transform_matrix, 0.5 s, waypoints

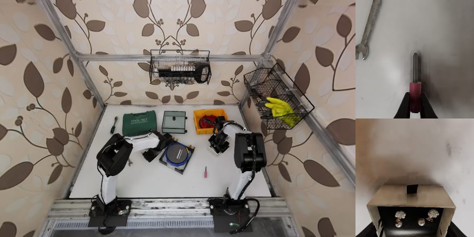R 331 -293 24, 0 2 -100, -77 -64 -1, 73. L 273 144 23, 10 44 -89, 78 -59 -21, 14. Camera -121 -35 885, 63 -1 -78, -1 -100 0
right matrix: 0.643 -0.766 0.002 0.331 -0.766 -0.643 0.016 -0.293 -0.011 -0.012 -1.000 0.024; gripper: 0.073
left matrix: 0.619 0.779 0.097 0.273 0.677 -0.592 0.437 0.144 0.398 -0.205 -0.894 0.023; gripper: 0.014

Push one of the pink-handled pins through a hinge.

right matrix: 0.639 -0.769 0.005 0.331 -0.769 -0.639 0.010 -0.283 -0.005 -0.010 -1.000 0.059; gripper: 0.071
left matrix: 0.821 0.566 0.072 0.295 0.512 -0.786 0.345 0.140 0.252 -0.247 -0.936 0.059; gripper: 0.012
